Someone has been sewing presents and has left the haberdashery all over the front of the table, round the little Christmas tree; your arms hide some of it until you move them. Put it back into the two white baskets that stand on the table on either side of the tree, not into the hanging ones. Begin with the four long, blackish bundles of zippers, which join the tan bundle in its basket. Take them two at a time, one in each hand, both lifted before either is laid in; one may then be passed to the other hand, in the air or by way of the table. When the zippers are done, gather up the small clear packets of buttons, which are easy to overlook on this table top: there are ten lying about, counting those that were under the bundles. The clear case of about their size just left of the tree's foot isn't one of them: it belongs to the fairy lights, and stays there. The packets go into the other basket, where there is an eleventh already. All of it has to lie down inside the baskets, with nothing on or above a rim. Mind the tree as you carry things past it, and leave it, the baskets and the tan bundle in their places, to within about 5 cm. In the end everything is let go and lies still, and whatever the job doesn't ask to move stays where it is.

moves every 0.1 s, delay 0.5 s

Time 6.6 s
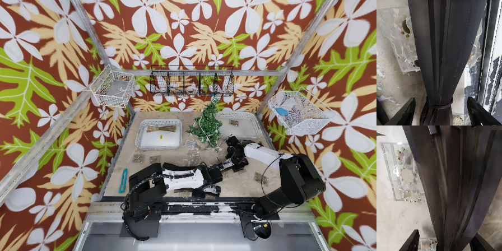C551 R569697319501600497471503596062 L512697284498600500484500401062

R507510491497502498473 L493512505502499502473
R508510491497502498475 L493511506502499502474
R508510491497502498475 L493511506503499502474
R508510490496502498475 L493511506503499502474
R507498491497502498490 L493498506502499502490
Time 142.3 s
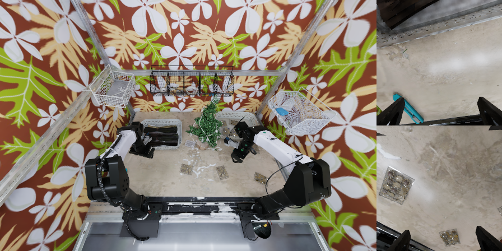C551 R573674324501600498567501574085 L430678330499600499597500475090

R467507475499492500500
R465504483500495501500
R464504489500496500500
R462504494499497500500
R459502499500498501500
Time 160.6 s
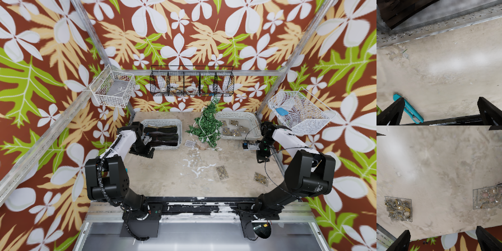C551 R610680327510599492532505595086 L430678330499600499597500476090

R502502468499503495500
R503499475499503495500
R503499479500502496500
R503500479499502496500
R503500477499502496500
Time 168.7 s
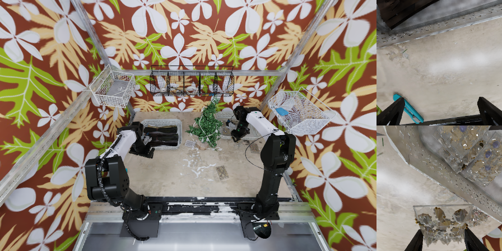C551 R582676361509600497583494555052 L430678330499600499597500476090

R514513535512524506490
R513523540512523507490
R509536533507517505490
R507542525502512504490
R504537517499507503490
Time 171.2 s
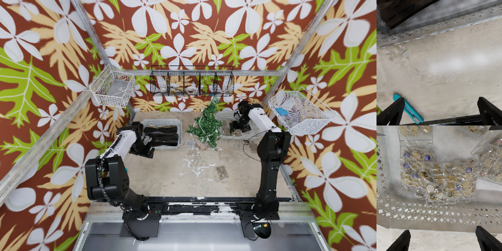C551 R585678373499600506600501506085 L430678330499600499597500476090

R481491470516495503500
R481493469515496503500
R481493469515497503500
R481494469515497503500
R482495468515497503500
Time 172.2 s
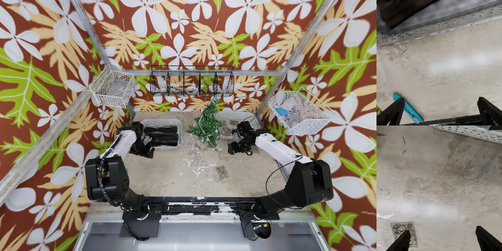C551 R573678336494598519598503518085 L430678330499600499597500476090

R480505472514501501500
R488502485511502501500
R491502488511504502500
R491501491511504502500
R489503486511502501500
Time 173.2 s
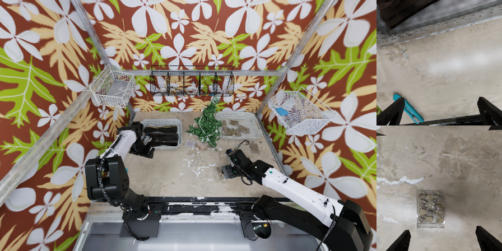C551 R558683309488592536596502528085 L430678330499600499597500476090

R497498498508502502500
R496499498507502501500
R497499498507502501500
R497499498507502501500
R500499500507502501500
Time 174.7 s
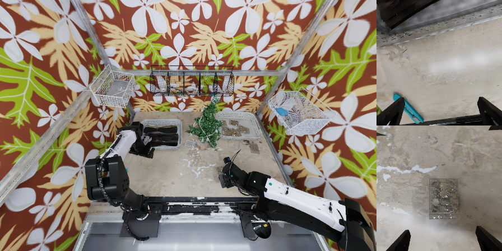C551 R553685302488589544596500526085 L430678330499600499597500476090

hold
hold
R499509506
R498517513
R496525517
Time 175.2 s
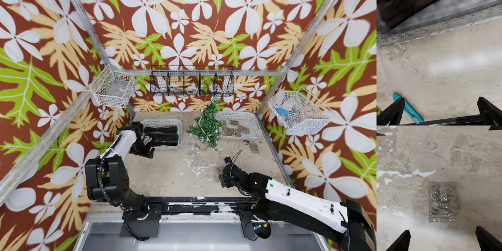C551 R553684303487587548597501526085 L430678330499600499597500476090

R493526519
R490522517500498502500
R487516517501498504500
R487512514501498504500
R490510510501498504500
R491509508500498503500
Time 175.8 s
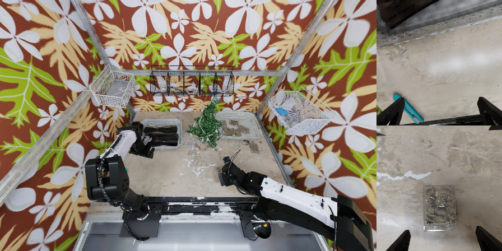C551 R555690306490588547597498524085 L430678330499600499597500476090

R493509507499498503500
R494507505499498502460
R496504502499498502460
R496502500499498502468
R497503499498499502483
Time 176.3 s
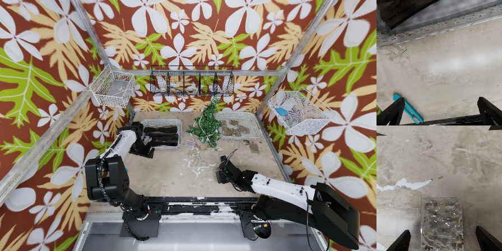C551 R553697311490587548597498525085 L430678330499600499597500476090

R497503499498499501484
R498503499498499501484
R500495495
R501487491
R504474492
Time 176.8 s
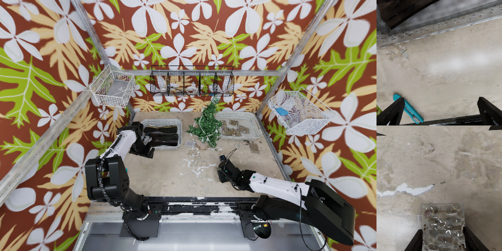C551 R552698312488586549597499526052 L430678330499600499597500476090

R506463496
R507459504
R509461509
R509477505497500498490
R506489499497499497490
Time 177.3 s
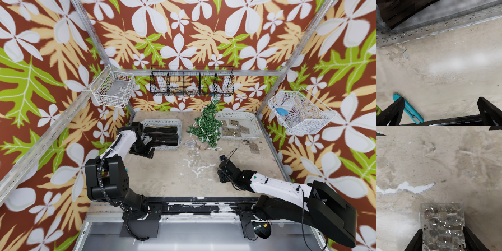C551 R552697311487587548596499527052 L430678330499600499597500476090

R502496495497498498490
R501495497
R499493499
R499492501
R498492502
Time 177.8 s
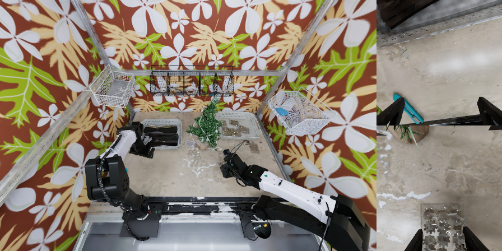C551 R554684314486586549597501525052 L430678330499600499597500476090

R498494502
R499497501
hold
hold
hold
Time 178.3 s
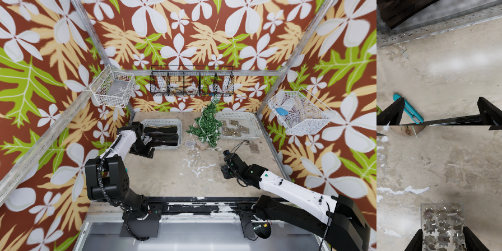C551 R554684313487588546596500526052 L430678330499600499597500476090

R509498510499501500490
R519496519498502501490
R526495528496503501490
R526497529495501500490
R521501529493499500490
R518502529493498500490
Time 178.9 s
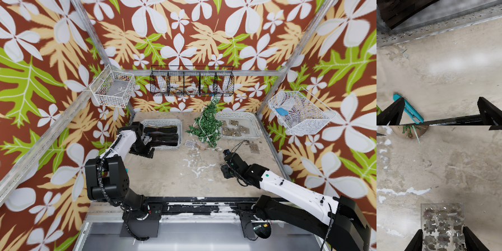C551 R554683313487588546596500526052 L430678330499600499597500476090

R512502533493497500490
R507502535493497500490
R504502538493497500490
R503502537493498500490
R506502536493499500490
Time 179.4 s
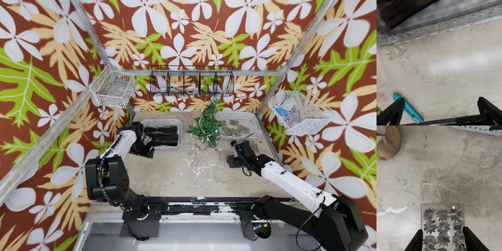C551 R566680326491589545599502516052 L430678330499600499597500476090

R508502535492499500490
R510502534492500500490
R512503533491500500490
R513503530491500500490
R513504529490499500490
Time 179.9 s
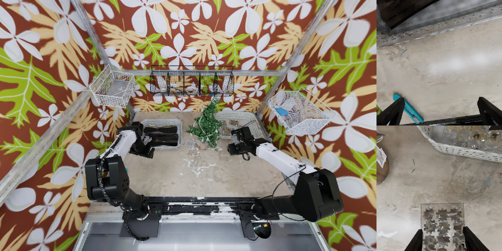C551 R570679343491592539599503516052 L430678330499600499597500476090

R514505528490499500490
R513505528490500500490
R514506527493500500490
R514506527495501500490
R515511527499501500490
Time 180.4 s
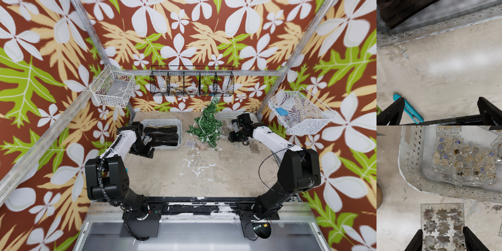C551 R575675361492593535599503513052 L430678330499600499597500476090

R516516530502502501490
R516522532504502501490
R516524539506503501490
R515523544508503501490
R514522546510504501490
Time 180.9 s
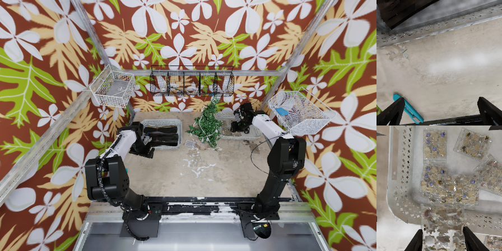C551 R581671377494594534599503511052 L430678330499600499597500476090

R514523545510504501490
R515524545510504500490
R515528544509504500490
R515532542508505500490
R512539531504504500490
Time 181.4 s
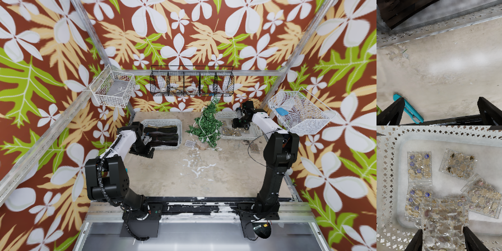C551 R588676390496591540600502507052 L430678330499600499597500476090

R509544521500504500490
R505542511498503500490
R503537507498502500490
R503526505499502500519
R503518505500502500519
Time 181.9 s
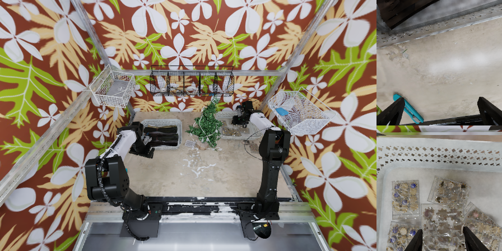C551 R593684405497587550600501503052 L430678330499600499597500476090

R503515504500502500514
R503515503
R503515503
R503516502
R503501502501502500500
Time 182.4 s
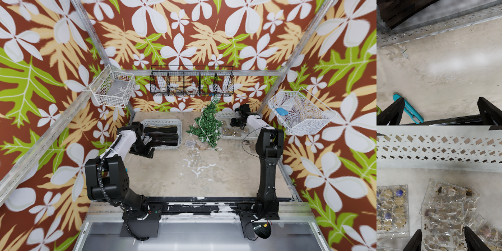C551 R594694408498587548600501503062 L430678330499600499597500476090

R502482500503502500500
R505465491503503500516
R508450482503504499516
R512447470500506499509
R515449462498507499500
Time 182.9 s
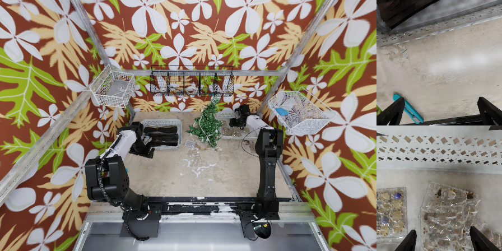C551 R594695409498587549600501502069 L430678330499600499597500476090

R516462456494508500500
R515476450490508500500
R515485447488508500500
R514487445487508501500
R514484445487508501500
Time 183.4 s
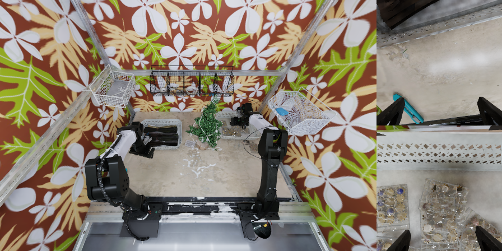C551 R596687405500586550600500498085 L430678330499600499597500476090

R514481446488508501500
R514482445489508501500
R513485443490508501500
R513490443493508501500
R513493444496507500500
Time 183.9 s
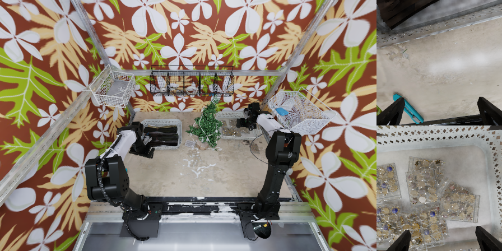C551 R603680390505591541599500489085 L430678330499600499597500476090

R513499447500507500500
R513502455504507499500
R509499473505505499500
R507501480507504499500
R507502484508503498500
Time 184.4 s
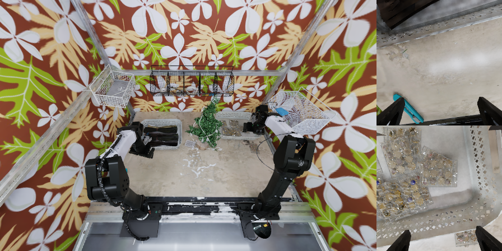C551 R609676372507595530598499478085 L430678330499600499597500476090

R506505478506504499500
R505499485506503499500
R504497490506502499500
R502498490506502499500
R501500488504502500500
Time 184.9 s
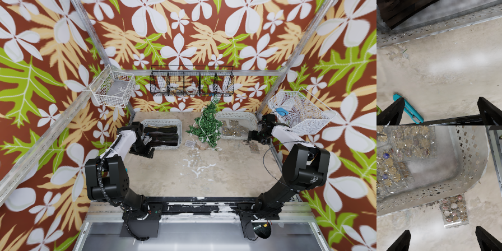C551 R613680358510595530596499471085 L430678330499600499597500476090

R501499488504502500500
R501498490504502500500
R500498489504501500500
R500498489504501500500
R499498490504501500500
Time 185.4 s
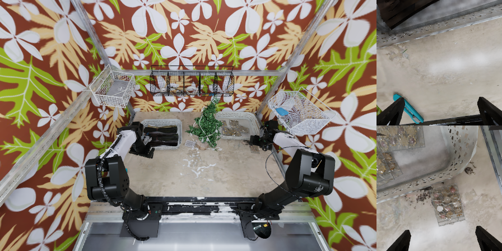C551 R616683352512594533595500467085 L430678330499600499597500476090

R499497492503501500500
R498495494
R498495496
R498495495
R497495494
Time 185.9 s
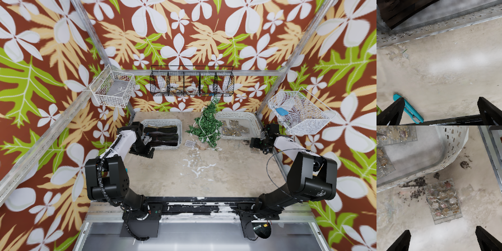C551 R617685349513593535594500465085 L430678330499600499597500476090

R497495494
R498496495
R499498497
R499501497
R499502498
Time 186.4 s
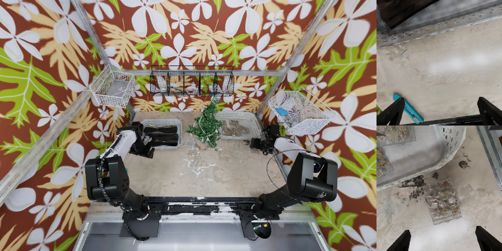C551 R617685349513592536594500465085 L430678330499600499597500476090

R499501498
R499500499
hold
R501509506500503500500
R504518512500507500500
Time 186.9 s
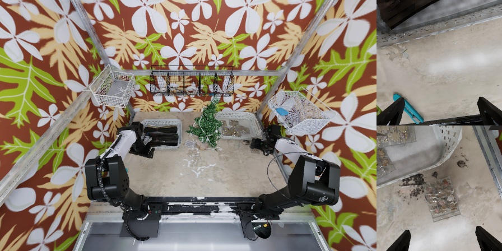C551 R617684348514592537593500464085 L430678330499600499597500476090

R506527517500509500500
R507535520499509500500
R508531519499506499500
R508524520501504498500
R507516518502502497500
R506512517503501497500
R506511515503500497500
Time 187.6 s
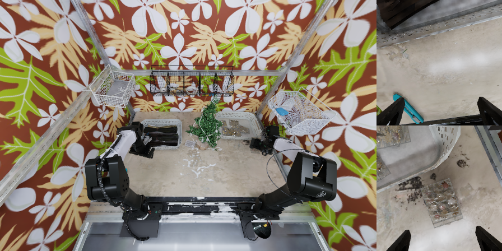C551 R618689349514592536591502459085 L430678330499600499597500476090

R505513513502500497500
R504516511
R503517509
R503515506499500498460
R501515503498500499460
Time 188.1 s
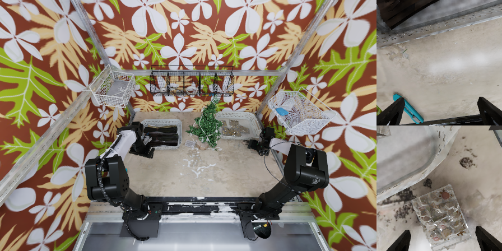C551 R619697352515593534589503455085 L430678330499600499597500476090

R499514501497499500468
R498514500497499500481
R497514500497499500481
R497514500497499500481
R496501495496499500490
